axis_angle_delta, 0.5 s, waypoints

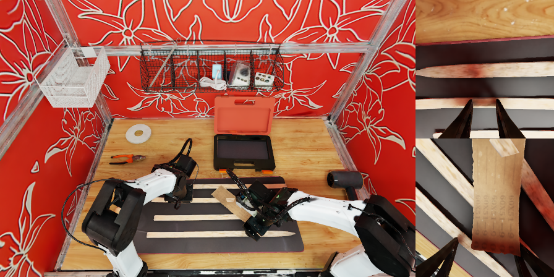R 185 -98 25, 10 17 -98, 72 -70 -5, 84. L 294 180 20, 20 0 -98, -2 -100 -1, 37. Camera -124 69 875, 65 0 -76, -1 -100 -1

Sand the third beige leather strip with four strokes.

right position: 1.8 1.1 1.1; rotation: 0.56 -0.83 -0.04 10.6; gripper: 8.4
left position: -0.5 0.2 -1.0; rotation: 0.53 0.71 -0.45 1.0; gripper: 3.7
